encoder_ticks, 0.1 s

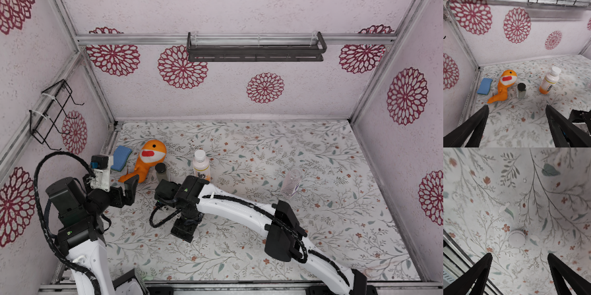R joints 66 146 142 -81 -1 -1, 204 161 72, 5 9 -99, 92 -39 1, 84. L joints 32 46 42 -26 42 20, 273 348 259, 91 -22 -35, -24 -97 1, 85. Camera -130 59 878, 64 0 -77, -1 -100 0
2798,3704,3663,1126,2042,2041,84,2411,2574,2531,1754,2524,2279,85

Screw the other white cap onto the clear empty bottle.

2803,3701,3652,1111,2033,2046,83,2411,2574,2531,1754,2524,2278,85
